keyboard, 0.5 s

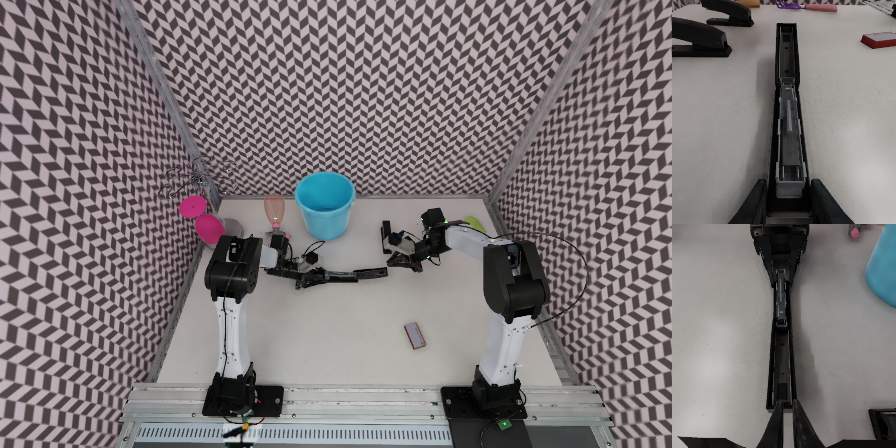R 162 796 491, -78 62 -1, 2 4 100, 8. L -55 872 486, 93 38 -1, -1 -2 -100, 31. Camera 885, -1 77 64, 100 2 0

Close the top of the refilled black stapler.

R> d10 w1 i1 j2 x1 L> x12
